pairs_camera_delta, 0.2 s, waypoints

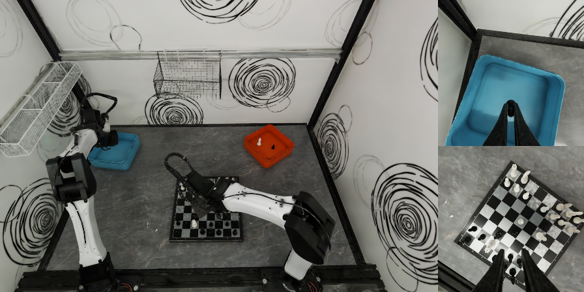R -59 215 842, -24 32 92, 81 -46 37, 26. L -505 -24 1071, -9 11 99, 99 -12 10, 10. Camera 896, 0 -64 -77

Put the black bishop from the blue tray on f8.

R: position x=+18 y=-31 z=+1 rotation rx=+1.4 ry=-1.6 rz=+0.6 grip=+1 | L: position x=+33 y=-5 z=-46 rotation rx=+1.0 ry=+2.3 rz=+3.0 grip=-4
